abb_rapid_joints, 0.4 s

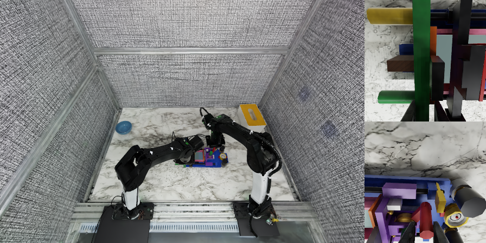R joints 29 114 91 -69 2 26, 325 -135 87, -2 -6 -100, 4 -100 5, 21. L joints -51 104 73 -49 -10 -49, 249 41 70, 23 -1 -97, -2 -100 0, 19. Camera -138 52 897, 64 0 -77, 0 -100 -1
T_ROB_R: MoveAbsJ [28.7,113.8,91.0,-69.4,2.2,26.0], vmax, fine, tool0;
T_ROB_R: g_MoveTo 20.6;
T_ROB_L: MoveAbsJ [-51.3,104.5,72.7,-49.5,-10.1,-49.4], vmax, fine, tool0;
T_ROB_L: g_MoveTo 19.2;

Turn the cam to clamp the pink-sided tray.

T_ROB_R: MoveAbsJ [30.4,116.0,93.6,-67.8,-0.6,18.3], vmax, fine, tool0;
T_ROB_R: g_MoveTo 20.8;
T_ROB_L: MoveAbsJ [-51.3,105.1,72.3,-49.2,-10.6,-49.8], vmax, fine, tool0;
T_ROB_L: g_MoveTo 0.0;
